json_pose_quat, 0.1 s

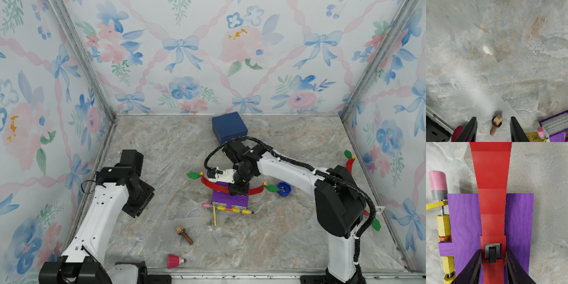R 304 2 66, 5 25 -97, 99 -17 0, 28. L 218 300 124, 16 -1 -99, 85 -51 14, 37. Camera -119 70 881, 62 0 -78, 0 -100 0
{"right": {"position": [0.304, 0.002, 0.066], "rotation": [0.082, -0.759, -0.638, -0.101], "gripper": 0.028}, "left": {"position": [0.218, 0.300, 0.124], "rotation": [0.043, 0.867, 0.491, 0.070], "gripper": 0.037}}

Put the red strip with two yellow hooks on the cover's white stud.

{"right": {"position": [0.304, 0.001, 0.059], "rotation": [0.081, -0.762, -0.635, -0.095], "gripper": 0.023}, "left": {"rotation": [0.044, 0.867, 0.491, 0.071], "gripper": 0.038}}
